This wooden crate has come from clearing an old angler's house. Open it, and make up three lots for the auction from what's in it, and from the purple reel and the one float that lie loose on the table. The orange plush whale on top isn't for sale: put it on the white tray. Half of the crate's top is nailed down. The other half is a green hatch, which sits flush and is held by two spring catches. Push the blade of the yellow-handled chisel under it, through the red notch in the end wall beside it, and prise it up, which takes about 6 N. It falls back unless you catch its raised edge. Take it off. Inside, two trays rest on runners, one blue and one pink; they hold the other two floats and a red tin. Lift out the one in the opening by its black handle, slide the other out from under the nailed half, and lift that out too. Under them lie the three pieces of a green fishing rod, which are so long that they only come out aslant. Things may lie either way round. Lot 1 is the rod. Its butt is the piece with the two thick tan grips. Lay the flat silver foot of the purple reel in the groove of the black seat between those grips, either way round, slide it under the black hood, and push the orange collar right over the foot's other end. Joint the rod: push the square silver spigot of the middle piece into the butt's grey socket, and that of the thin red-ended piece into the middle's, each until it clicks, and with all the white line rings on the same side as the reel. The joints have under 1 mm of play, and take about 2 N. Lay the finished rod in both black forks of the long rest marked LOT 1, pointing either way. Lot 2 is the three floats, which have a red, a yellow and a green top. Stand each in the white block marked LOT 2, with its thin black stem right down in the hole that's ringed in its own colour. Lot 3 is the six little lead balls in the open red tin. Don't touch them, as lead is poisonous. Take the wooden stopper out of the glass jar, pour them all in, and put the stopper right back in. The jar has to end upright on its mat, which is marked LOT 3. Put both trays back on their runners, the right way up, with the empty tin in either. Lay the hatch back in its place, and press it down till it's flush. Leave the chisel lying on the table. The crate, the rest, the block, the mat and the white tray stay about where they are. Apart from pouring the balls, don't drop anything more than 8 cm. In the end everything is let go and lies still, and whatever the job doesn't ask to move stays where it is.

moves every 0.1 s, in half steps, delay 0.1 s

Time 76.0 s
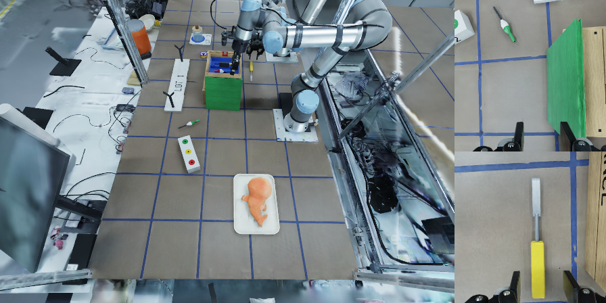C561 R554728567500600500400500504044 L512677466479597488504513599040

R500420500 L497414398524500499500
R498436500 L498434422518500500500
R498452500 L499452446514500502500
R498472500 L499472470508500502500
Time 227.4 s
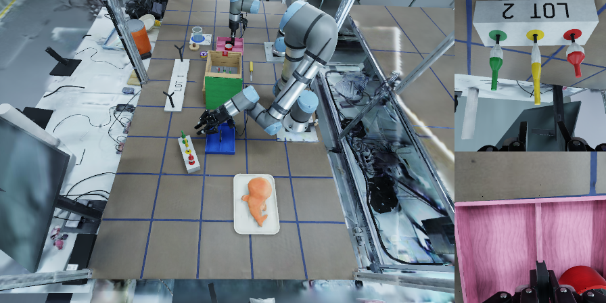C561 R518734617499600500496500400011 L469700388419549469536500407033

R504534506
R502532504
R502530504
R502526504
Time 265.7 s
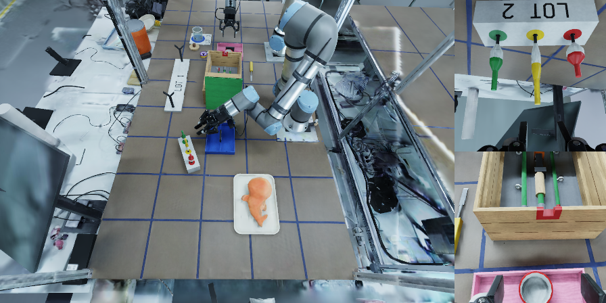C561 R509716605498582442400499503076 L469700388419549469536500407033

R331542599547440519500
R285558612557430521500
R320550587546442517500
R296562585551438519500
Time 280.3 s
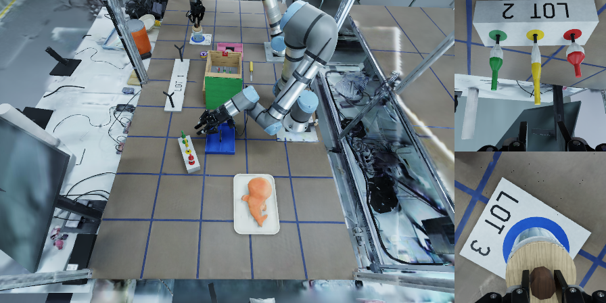C561 R446729663499600500414499450025 L469700388419549469536500407033

R500508500
R500508500
R502508498
R502506498
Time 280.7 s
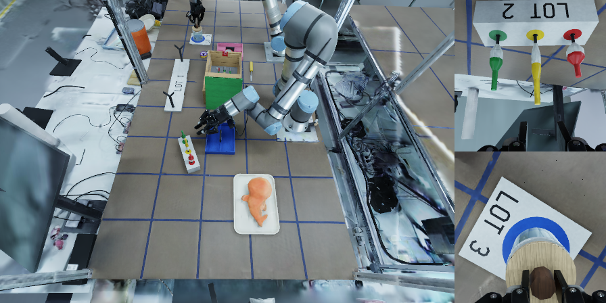C561 R446729663499600500414499450025 L469700388419549469536500407033

R502506498
R500508498
R500506500
R500506500
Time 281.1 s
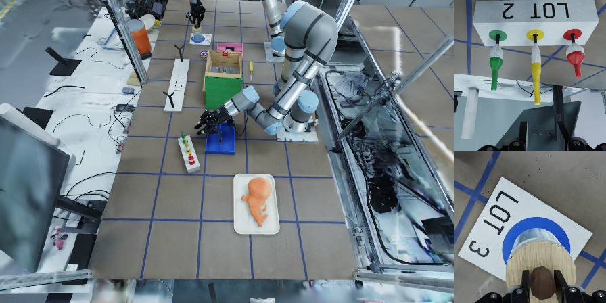C561 R446730663499600500414499450025 L469700388419549469536500407033

R500504500
hold
hold
hold
R502502498500500500521
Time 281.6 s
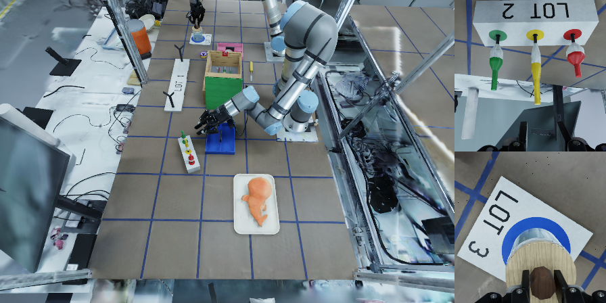C561 R446730663499600500414499450025 L469700388419549469536500407033

R502502498500500500521
R502502498500500500521
R502500498500500500521
R502500500500500500518
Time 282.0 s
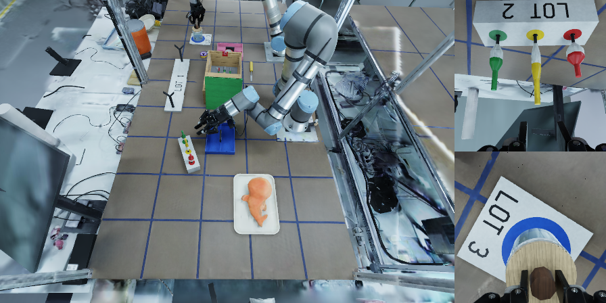C561 R446731663499600500414499450035 L469700388419549469536500407033

hold
hold
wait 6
R498462500
R498426500
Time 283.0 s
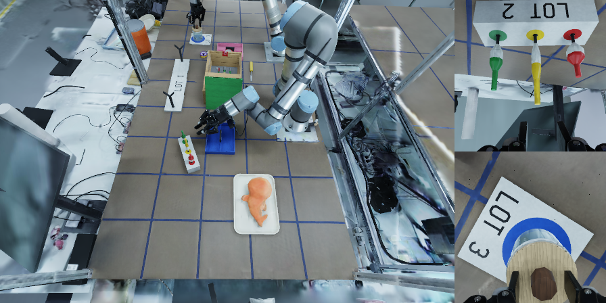C561 R446731663499600500414499450046 L469700388419549469536500407033

R498382500
R498350500
R500338500
R500336500
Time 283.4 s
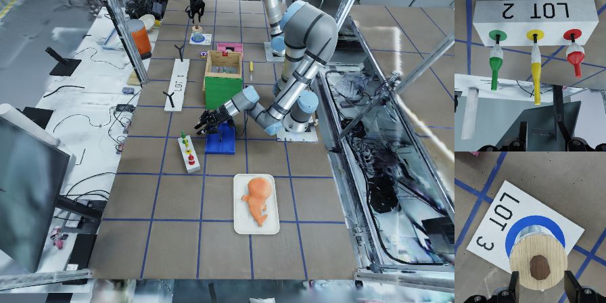C561 R446719663499600500414499450046 L469700388419549469536500407033

R500376500
R500416500
R500452500
R500476500
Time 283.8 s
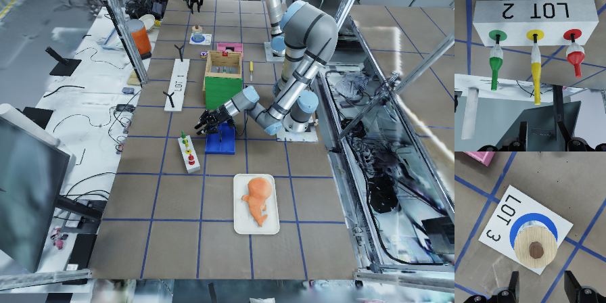C561 R446703663499600500414499450046 L469700388419549469536500407033

R500490500
hold
R500506500
R500508500
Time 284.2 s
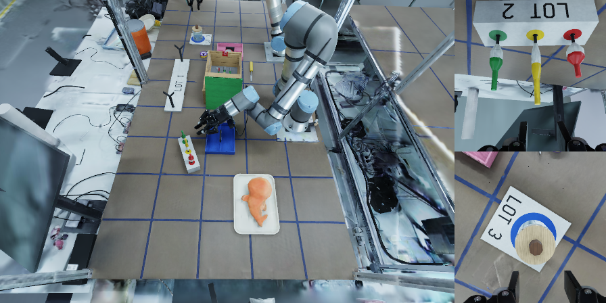C561 R446699663499600500414499450046 L469700388419549469536500407033

R500510500
R500510500
R500508500
R500506500
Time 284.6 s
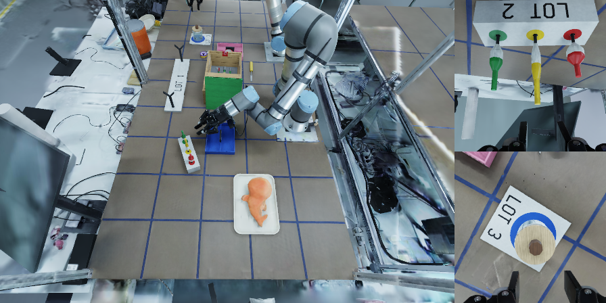C561 R446700663499600500414499450046 L469700388419549469536500407033

hold
hold
hold
R500500494500498500500
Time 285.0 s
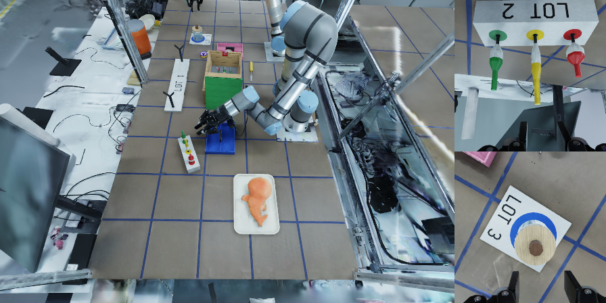C561 R446701663499600500414499450046 L469700388419549469536500407033

R499500480500490500500
R499502458500480500500
R498506428500466500500
R499508398500452500500
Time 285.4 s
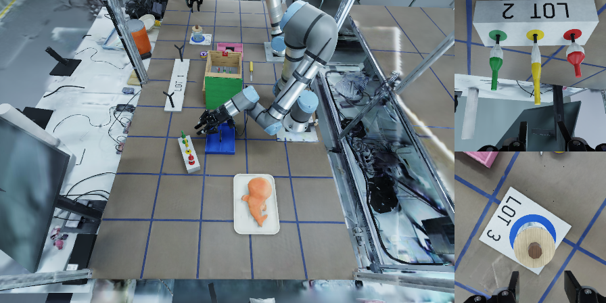C561 R446702661500600500415500447046 L469700388419549469536500407033

R503510370500438500500
R508514342500424500500
R515518320500412500500
R523520299500400500500
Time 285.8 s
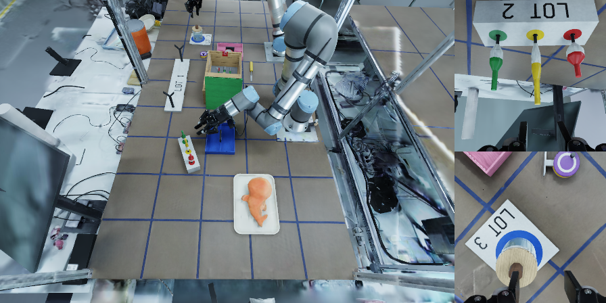C561 R446703647500600500431500428046 L469700388419549469536500407033

R534522283500390500500
R546524269500382500500
R560526260500376500500
R574528256500372502500
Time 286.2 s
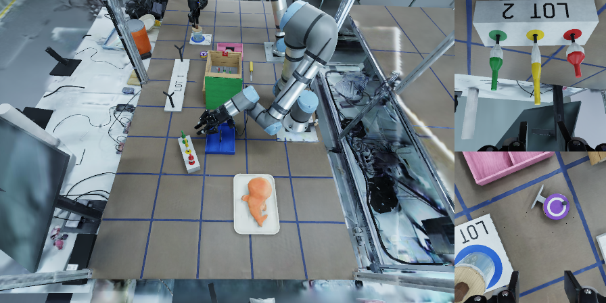C561 R450707622501600500468500405046 L469700388419549469536500407033

R588530256500368502500
R573522314500400502500
R583522318500398502500
R593522321500396500500
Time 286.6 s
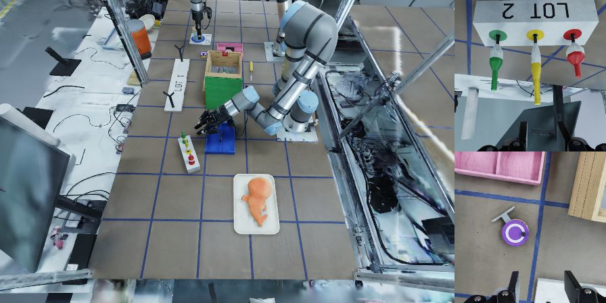C561 R459711594501600500519500402046 L469700388419549469536500407033

R609524311500386500500
R621526307500380500500
R631526310498378502500
R635526322498382502500
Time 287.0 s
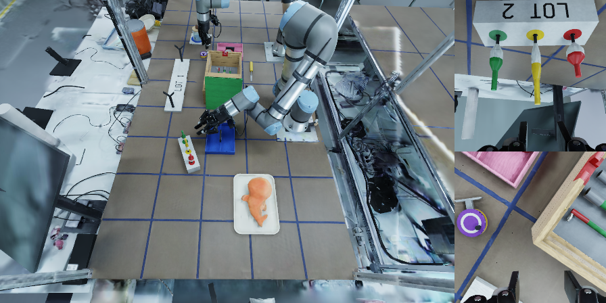C561 R471714572501600500560500420046 L469700388419549469536500407033

R636524338498388502500
R632522354498396502500
R623520373500404502500
R611518393500416502500
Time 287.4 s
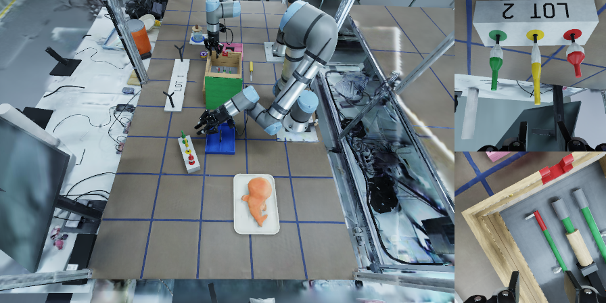C561 R487718552500600500590500457046 L469700388419549469536500407033

R598514411500428502500
R578510432500442502500
R557506452500458500500
R537502469498474500500
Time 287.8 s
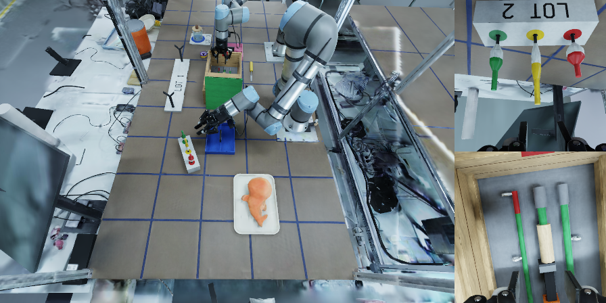C561 R499720541500600500599500487046 L469700388419549469536500407033

R522498481498486500500
R512496490498492500500
R506496494
R502496496
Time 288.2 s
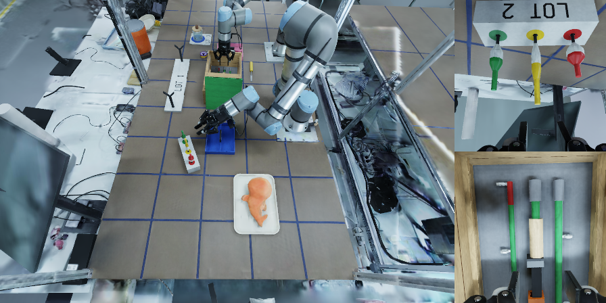C561 R502721538500600500600500495046 L469700388419549469536500407033

R502496498
R500496498
R500496498
hold
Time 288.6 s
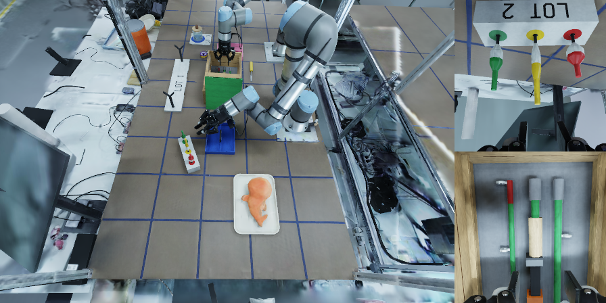C561 R502720538500600499600500496046 L469700388419549469536500407033

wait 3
R500512500500500500494
R500524500500502500494
R500536500500502500494
R500548500
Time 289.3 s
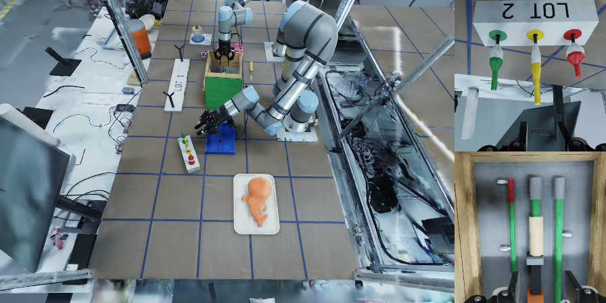C561 R502721538500600499600500496044 L469700388419549469536500407033

R500552500
R500552498
R502554500
R502554500
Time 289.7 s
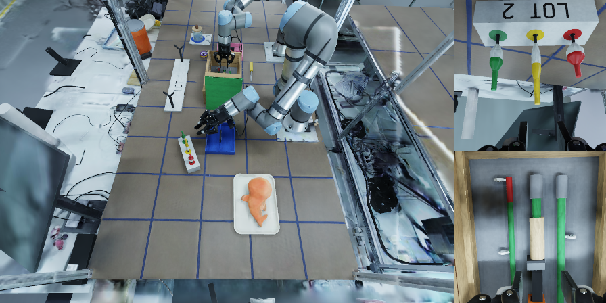C561 R502726537500600499600500496040 L469700388419549469536500407033

R502554500
R502554500
R502554500
R502556500
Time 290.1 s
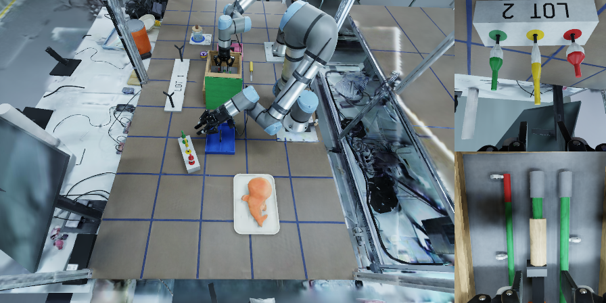C561 R502732537500600499600500496040 L469700388419549469536500407033

R502554500
R502548502
R502544502
R502542502
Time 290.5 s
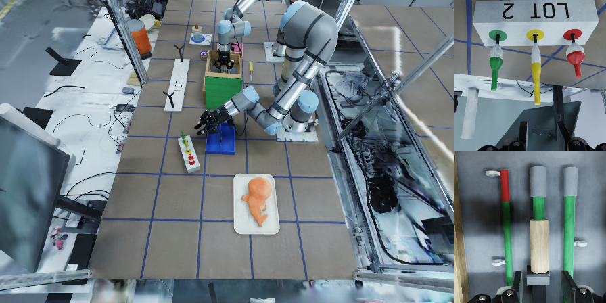C561 R502738537500600499600500496040 L469700388419549469536500407033

R502540502
R502538502
R502534502
R502532502
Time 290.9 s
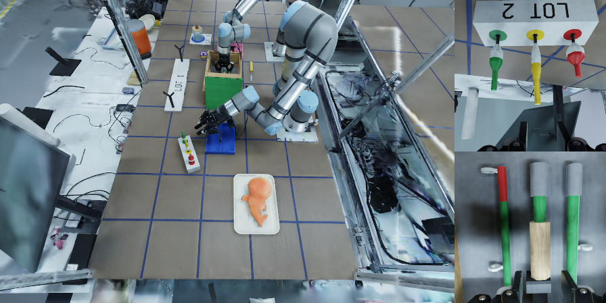C561 R502742537500600499600500496040 L469700388419549469536500407033

R502530502
R502528502
R502526502
R502522502
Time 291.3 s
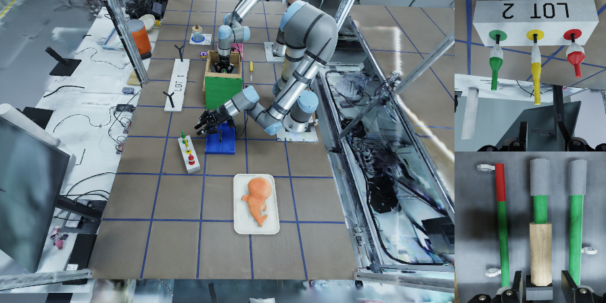C561 R502745537500600499600500496040 L469700388419549469536500407033

R502518502
R502518502
R502516502
R502516502
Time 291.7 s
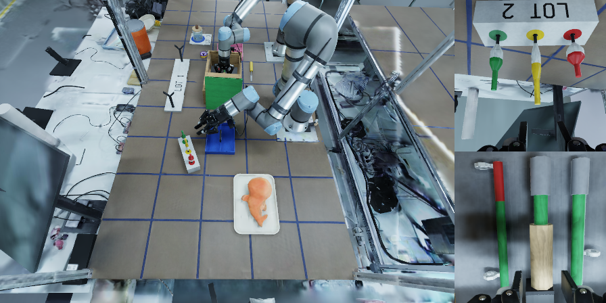C561 R502747537500600499600500496040 L469700388419549469536500407033

R502516502
R502516502
R502512502
R502512502
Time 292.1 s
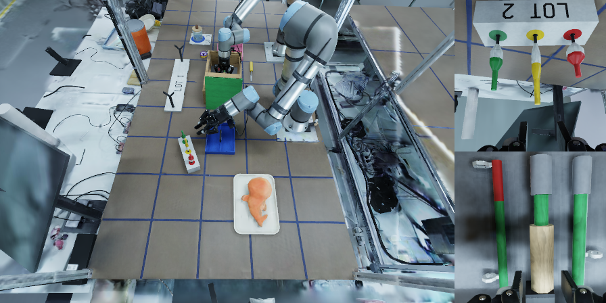C561 R502748537500600499600500496040 L469700388419549469536500407033

R502512502
R502512502
R502514502
R502512502
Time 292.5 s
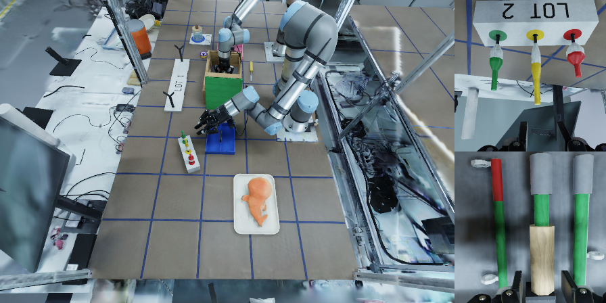C561 R502749537500600499600500496040 L469700388419549469536500407033

R502512502
R502512502
R502514502
R502514502
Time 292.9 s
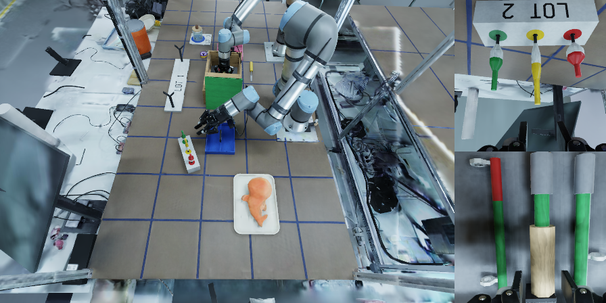C561 R502750537500600499600500496040 L469700388419549469536500407033

R502512502
R502510502
R502508502
R502508502
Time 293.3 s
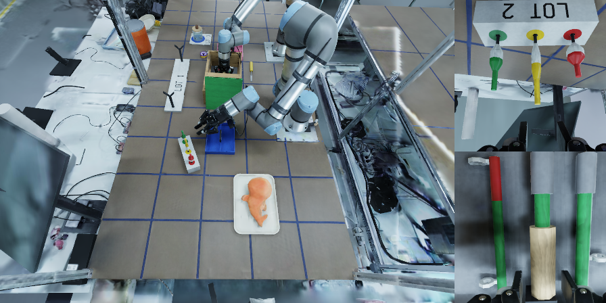C561 R502751537500600499600500496040 L469700388419549469536500407033

R502506502
R502504502
hold
hold
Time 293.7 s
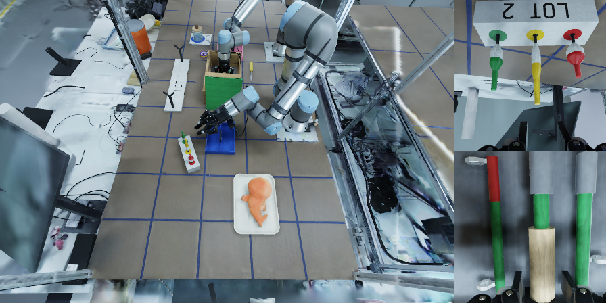C561 R502751537500600499600500496040 L469700388419549469536500407033

hold
hold
R498498500500500500460
R498498500500500500460
R498498500500500500460
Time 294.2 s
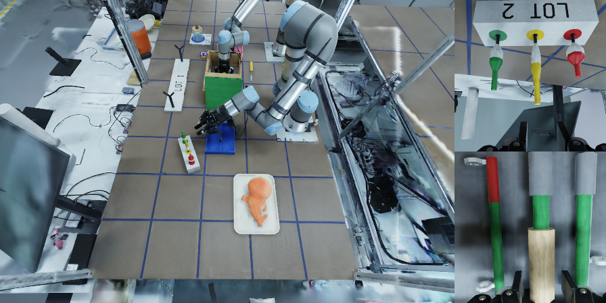C561 R502752537500600499600500495040 L469700388419549469536500407033

hold
R498498498500500502470
R498498498500500502475
R500500498500500502475
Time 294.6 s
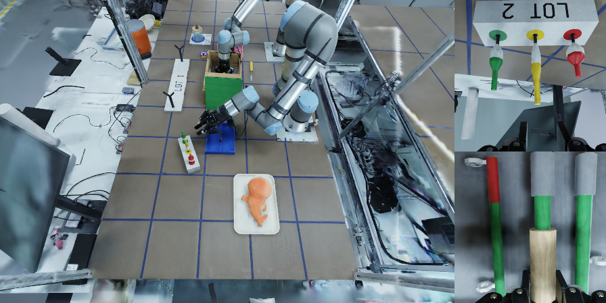C561 R502751538500600499600500495024 L469700388419549469536500407033

R500500500500500500475
hold
hold
hold
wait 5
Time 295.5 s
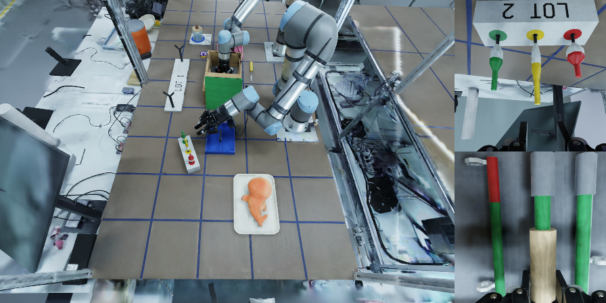C561 R502751537500600499600500495024 L469700388419549469536500407033

hold
R498486504504500502490
R498472508506500502490
R498460510512500502490
R498452510516500500490
R498440508528500499490
R498430506538500499490
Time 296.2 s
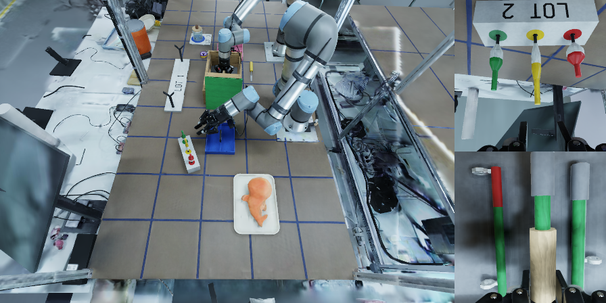C561 R502748539500600504600500496024 L469700388419549469536500407033

R498422506546500499490
R498416506550500499490
R500422512546500499490
R501428520540500499490
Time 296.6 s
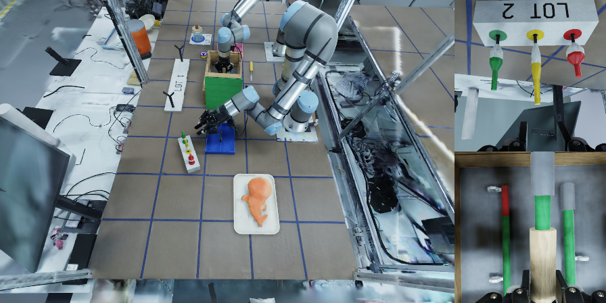C561 R502739540501598521600500495024 L469700388419549469536500407033

R501442528528500499490
R501456534520500499490
R501466538512500500490
R501470538506500500490
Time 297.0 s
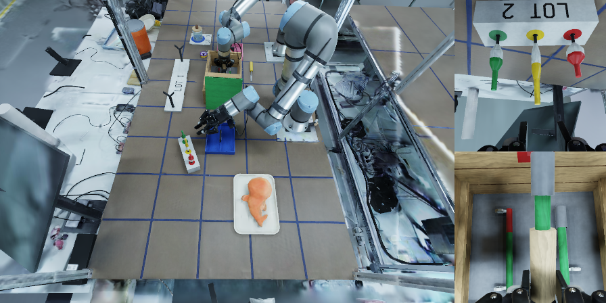C561 R503732543502594534600500495024 L469700388419549469536500407033

R499472542
R501476544
R501476546502500500490
R501478546
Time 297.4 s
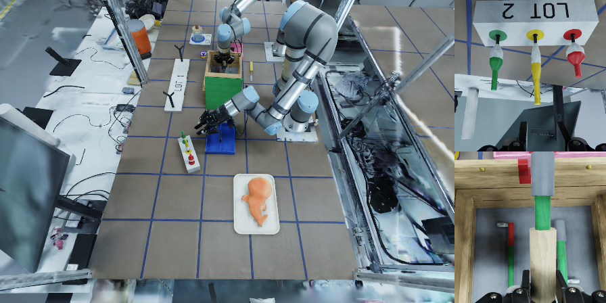C561 R503728548502593536600500495024 L469700388419549469536500407033

R501478546
R501478546
R501478546502500502490
R501478544
